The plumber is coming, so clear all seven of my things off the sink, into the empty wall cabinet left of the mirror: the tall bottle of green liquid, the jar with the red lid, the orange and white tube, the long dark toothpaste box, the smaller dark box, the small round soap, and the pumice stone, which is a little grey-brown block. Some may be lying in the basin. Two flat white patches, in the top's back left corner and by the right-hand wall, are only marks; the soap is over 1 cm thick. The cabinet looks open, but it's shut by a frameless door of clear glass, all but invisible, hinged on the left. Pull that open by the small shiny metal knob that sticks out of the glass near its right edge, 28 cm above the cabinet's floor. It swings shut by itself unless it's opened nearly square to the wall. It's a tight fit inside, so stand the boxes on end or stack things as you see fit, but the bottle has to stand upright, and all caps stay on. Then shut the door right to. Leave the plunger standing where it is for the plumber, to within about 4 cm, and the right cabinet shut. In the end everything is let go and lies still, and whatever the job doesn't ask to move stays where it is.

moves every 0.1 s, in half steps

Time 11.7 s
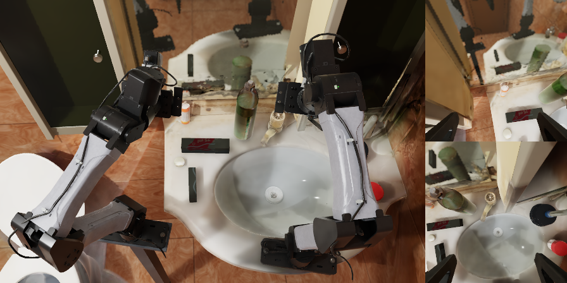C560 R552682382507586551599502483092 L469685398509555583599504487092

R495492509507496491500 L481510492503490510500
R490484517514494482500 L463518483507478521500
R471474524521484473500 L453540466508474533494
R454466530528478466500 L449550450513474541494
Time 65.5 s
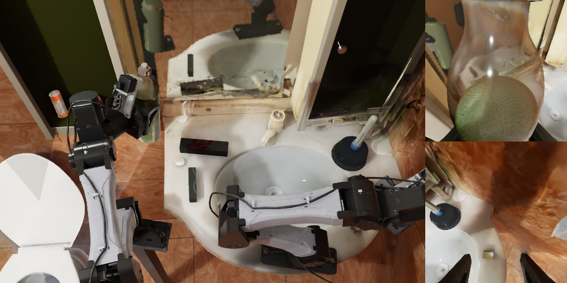C560 R606701330564566539553500415058 L460689391548533582586502449058

L442428427518492496490
L426440457519486493490
L409444482521480493490
L416464509519486491490
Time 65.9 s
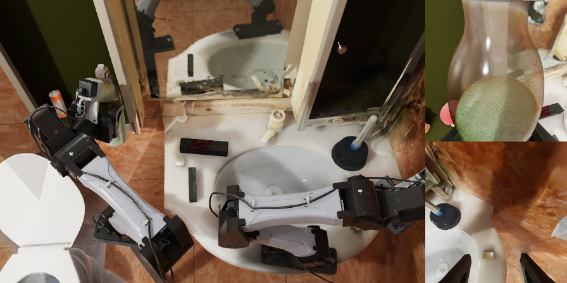C560 R606701330564566539553500415058 L437685388524532592596503473058

L435478525521494493490
L479488537524510495490
L500500544523516493490
L518502542519520489490
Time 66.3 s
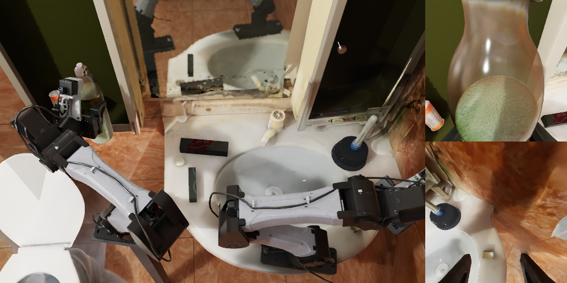C560 R606701330564566539553500415058 L427690393521530593598501478058

L527498539515520490490
L525482523515514494490
L523470509516512496490
L520464499516510498490
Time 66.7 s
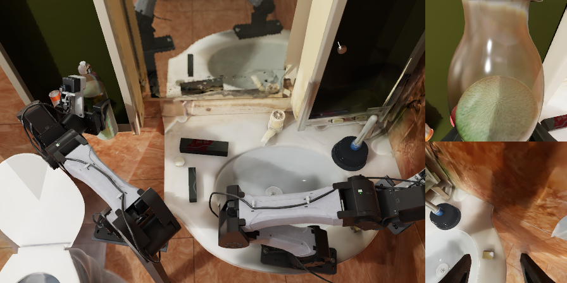C560 R606701330564566539553500415058 L428694398526529592597497474058

L522466497514510498490
L524468495512510496490
L524470495512510496490
L524472495512510496490
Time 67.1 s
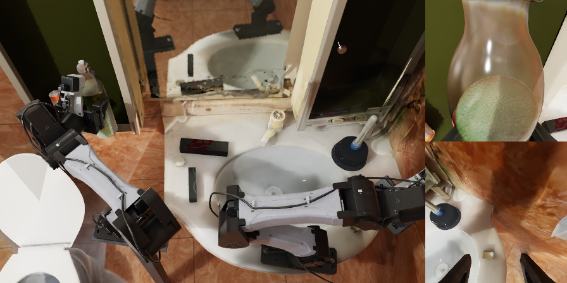C560 R606701330564566539553500415058 L428693399525528593597497475058

L523474493512512498490
L523478493508512499490
L518488496506508499490
L508496497
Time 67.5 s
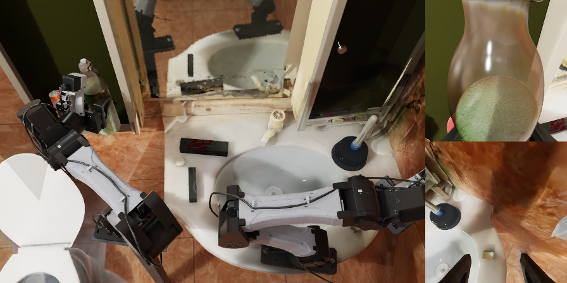C560 R606701330564566539553500415058 L431690398529523593595498470058

hold
hold
L496506501
L496506501
L496506501
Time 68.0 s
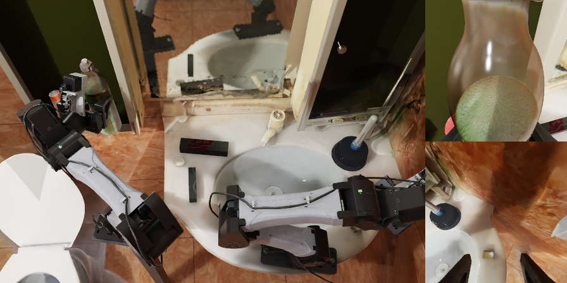C560 R606701330564566539553500415058 L431689398530522593595498469058

L496504501
L496502501
L496502501
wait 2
L491498523500494502490
L484492544505488505490
L488498566502490504490
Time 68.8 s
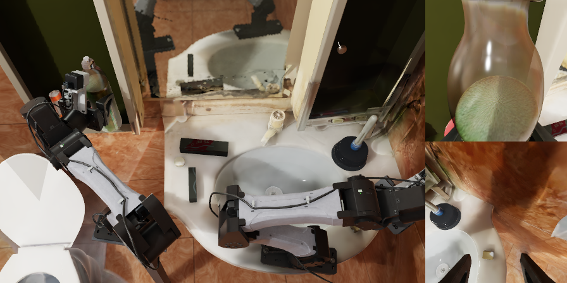C560 R606701330564566539553500415058 L432689401530522593595500469058

L492506580502490502490
L496512581500492500490
L500514579500492500490
L494512561502492502490
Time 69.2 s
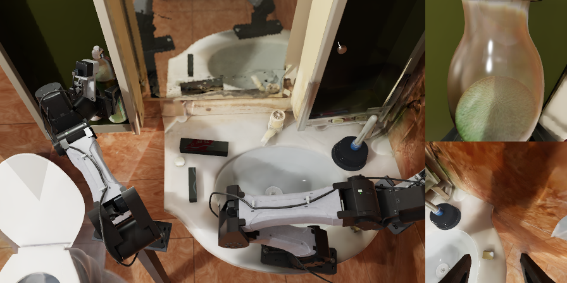C560 R606701330564566539553500415058 L435693411533524591594497466058

L490514548504492503490
L486514530504492503490
L486516520504492503490
L486514514502492504490
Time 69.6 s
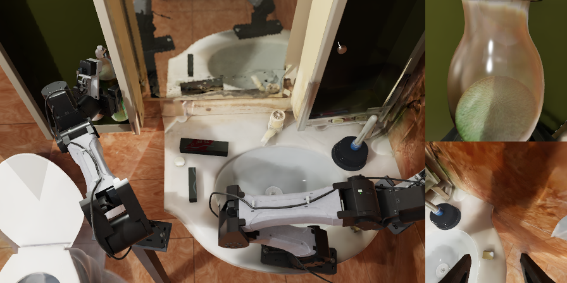C560 R606701330564566539553500415058 L436697414533524591594496467058

L487512510502492504490
L487506512502492504490
L487502512502492504490
L487502510502492502490
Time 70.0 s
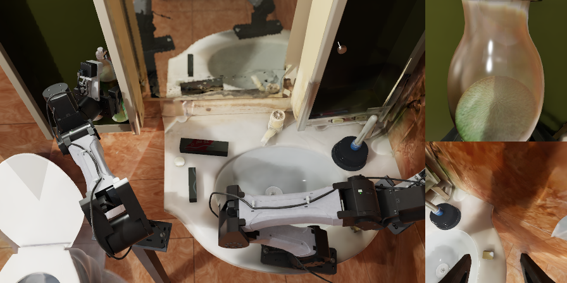C560 R606701330564566539553500415058 L435698414533524591594497467058

L487502510500492502490
L489502509500492502490
L489502509500492502490
L489502509500494502490
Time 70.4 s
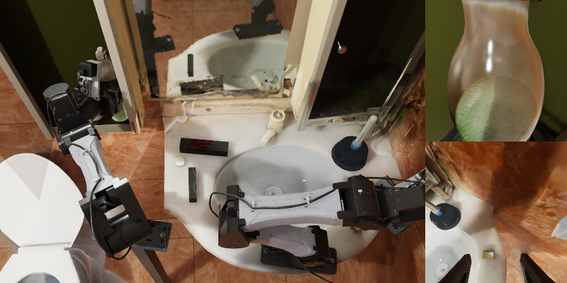C560 R606701330564566539553500415058 L435698415531523592595497468058

L491502507
L495502505
L496502502
hold
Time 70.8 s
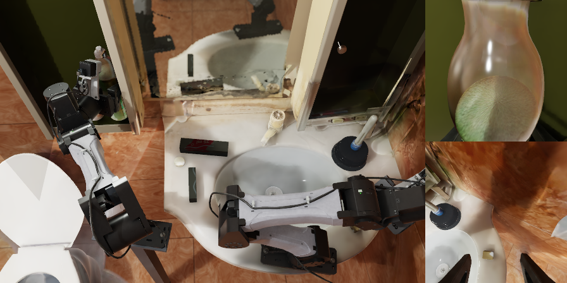C560 R606701330564566539553500415058 L434698415530523593595498470058

hold
hold
hold
L500502500498500500514
L500502500498500500509
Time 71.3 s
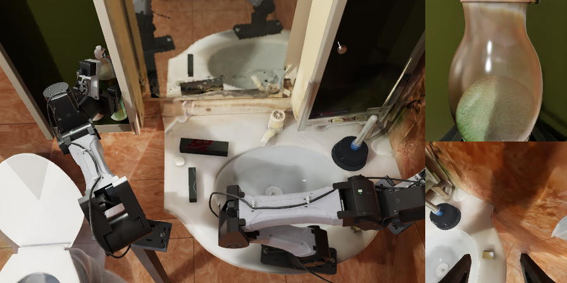C560 R606701330564566539553500415058 L434698416530522593595499470064

L500502500498500500506
L502508498
L502510498494500497500
L502510498494500497500
L502510498494500497500
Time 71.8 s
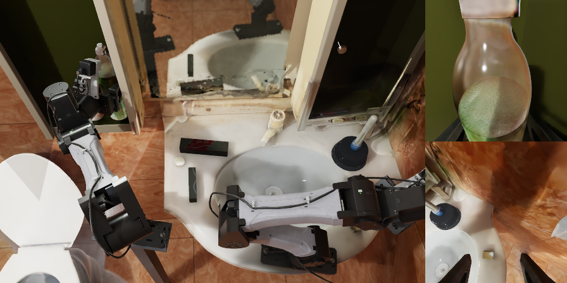C560 R606701330564566539553500415058 L434697416530522593595500470067

L502510498496500497500
L503506477496506499500
L507502459498512500500
L498492436500512500500
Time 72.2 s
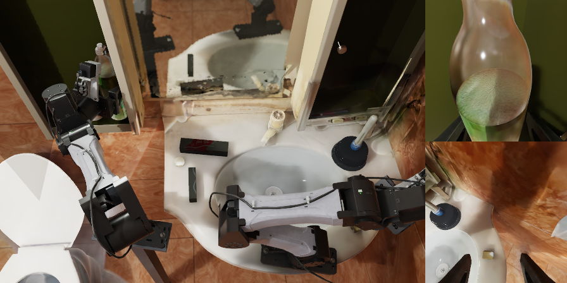C560 R606701330564566539553500415058 L433699414530524592595498469067

L491478418502510504500
L491478414501508506500
L497484416499506508500
L517500417488506514500
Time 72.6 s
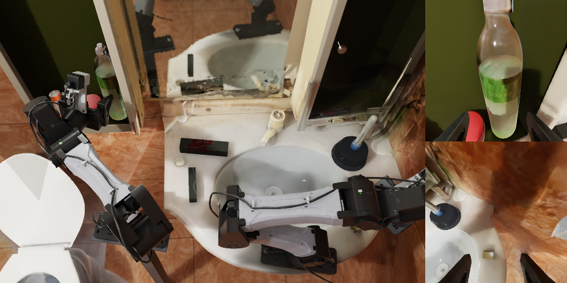C560 R606701330564566539553500415058 L427696402526526593596504472067

L538516416478506517500
L575520410467514522500
L596528401455516528500
L607536407450522531500
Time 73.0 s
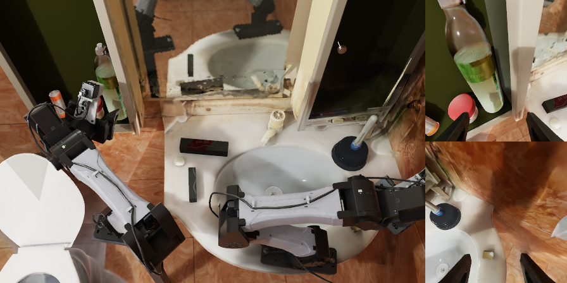C560 R606701330564566539553500415058 L436696391526541587593516466067

L610544415446530533500
L597554437446536533500
L581554455448538535500
L572558481453538538500
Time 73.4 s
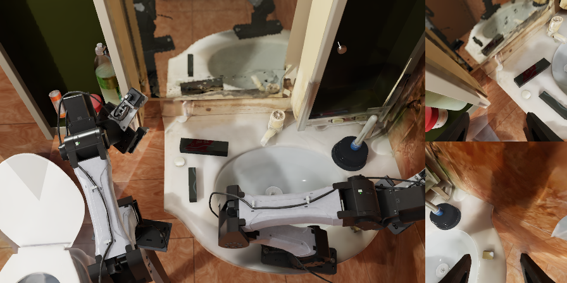C560 R606701330564566539553500415058 L456700382537564567574523437067

L567558501455538540500
L567562518459536544500
L568560527463536545500
L575564533470536546495
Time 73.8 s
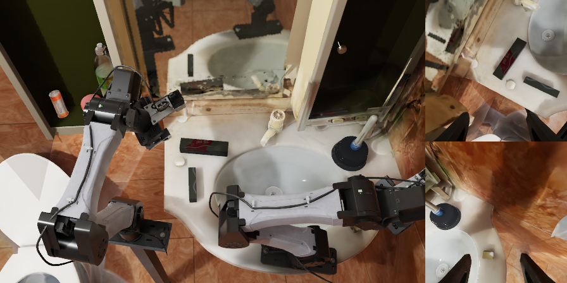C560 R606701330564566539553500415058 L471710383537584539545521413067

L579562534472538548496
L583570536474538548500
L587568537478540547500
L589584535480542547500
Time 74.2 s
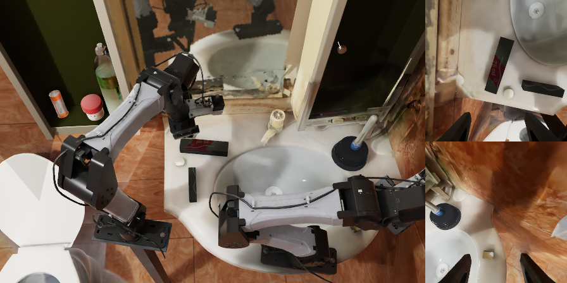C560 R606701330564566539553500415058 L488722390523596518517515402064

L593598532480544547500
L576606522483536541500
L558606515484530532500
L524588501487518524500
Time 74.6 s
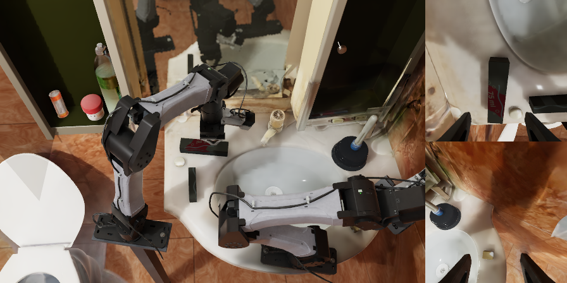C560 R606701330564566539553500415058 L501737393507600506495506400064

L508570501492512517500
L498542500495506511500
L496524499497502506500
L491518495497500504500
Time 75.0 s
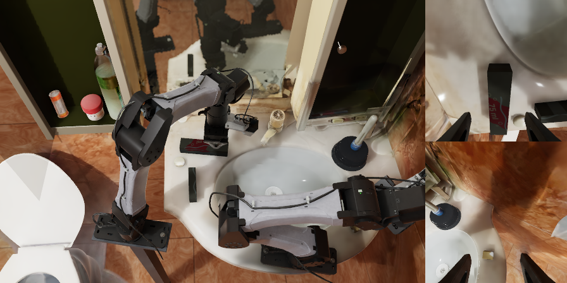C560 R606701330564566539553500415058 L503744393502600504490504401064

L491516493495500505500
L491516493495500505500
L489516491495500507500
L489516491495500507500
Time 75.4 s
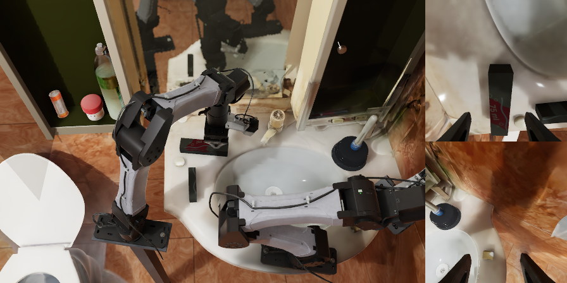C560 R606701330564566539553500415058 L503745394502600504489504401064

L491514491495500505500
L491510491495500505500
L493508491
L493506491
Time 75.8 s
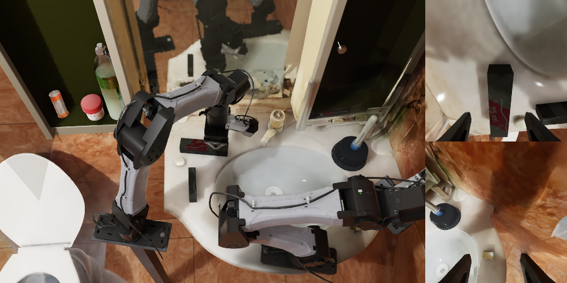C560 R606701330564566539553500415058 L503746394501600503489503401064

L493504493
L493502493
L495500495
L495500495
L495500495
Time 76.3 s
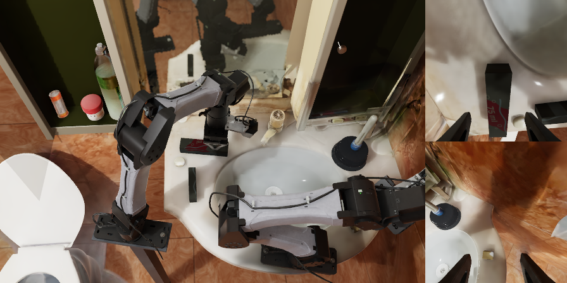C560 R606701330564566539553500415058 L503746393501600502489502401064

L496500497
hold
hold
hold
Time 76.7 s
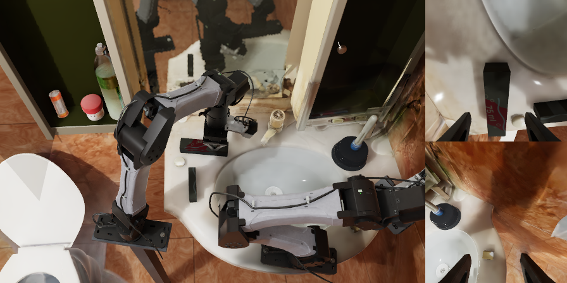C560 R606701330564566539553500415058 L502746393500600501489501401064

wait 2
L509512509505500495500
L518526518511502493500
L520546516511502493500
L527556519511502491500
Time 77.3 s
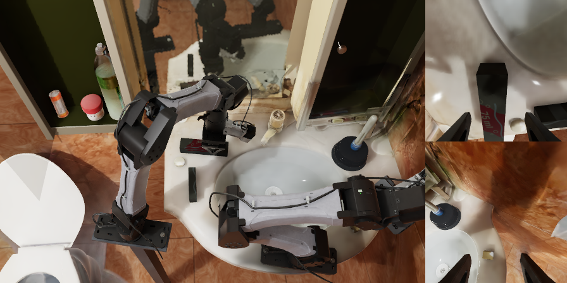C560 R606701330564566539553500415058 L501751391499600500489500401064

L524558517511502493500
L525552519509502493500
L523540519509502493500
L521530520509500493500
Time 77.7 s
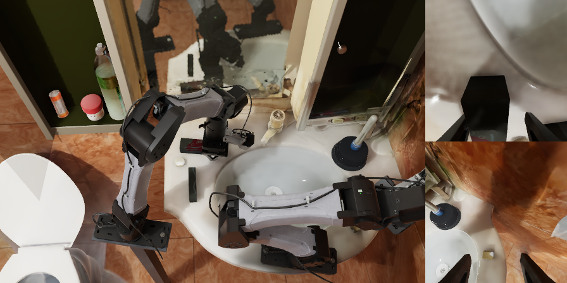C560 R606701330564566539553500415058 L501760390497600499488499401064

L520518518509500491494
L520508518509500491494
L520502518509500491487
L520500518509500493487
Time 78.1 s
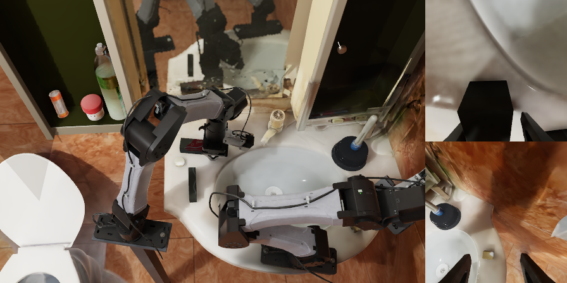C560 R606701330564566539553500415058 L501761391498600500488500401051

L518500516507500493487
L516500512505500495487
L511498509503500496487
L509498505504500498487
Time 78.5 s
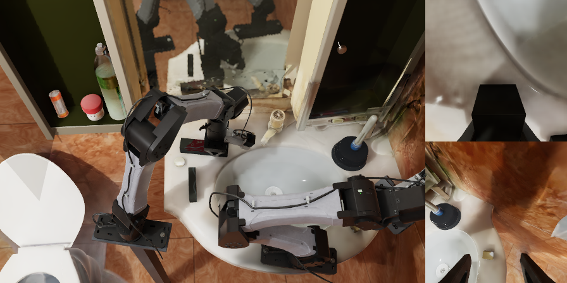C560 R606701330564566539553500415058 L502762392499600503488503401036

L506498503502500498487
L504498503502500498487
L504498503502500498487
L504498503502500498494
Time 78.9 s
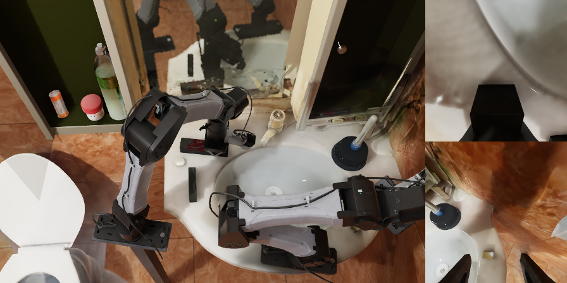C560 R606701330564566539553500415058 L502762392499600503488503401033

L504498501502500498494
L502498502502500498494
L502498502502500498504
L502498502
L502498502
L502498502
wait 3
L500480498500500500500
L497462494498498500500
L493426495498494498500
L491392495499490494500
L466352486504480487500
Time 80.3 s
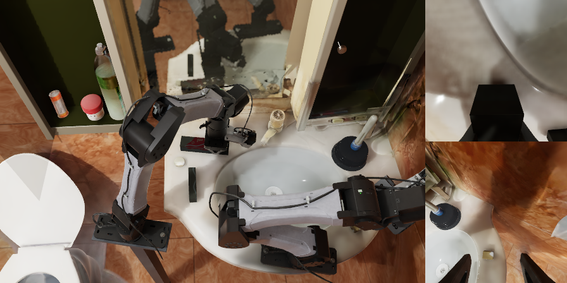C560 R606701330564566539553500415058 L503757393501600505489505401033

L436330474506470481500
L402334456505460477500
L373358442501452478500
L359390425499452476500
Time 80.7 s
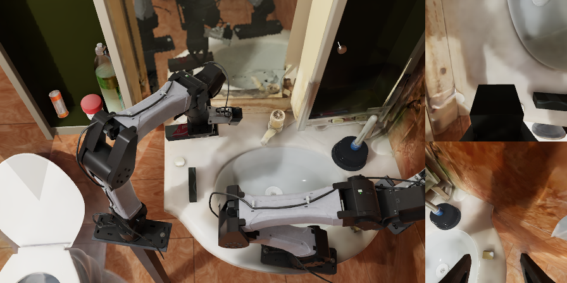C560 R606701330564566539553500415058 L492731392516597519509518402033

L361406421500452472500
L365412425508454467500
L374416432513454464500
L387424438519454461500
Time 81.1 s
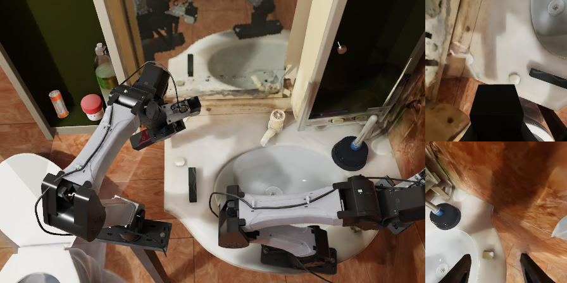C560 R606701330564566539553500415058 L470717386524590537540525412033

L398434443521458463500
L411442453528460464500
L422444462532462466500
L430444477538460467500
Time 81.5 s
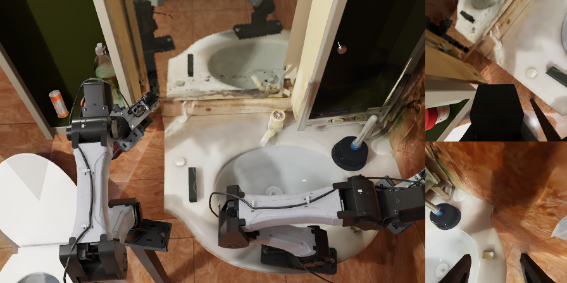C560 R606701330564566539553500415058 L451707382522577560570531435033

L434440490544460468500
L431436511550460469500
L423428532559460472500
L416420551565462475500
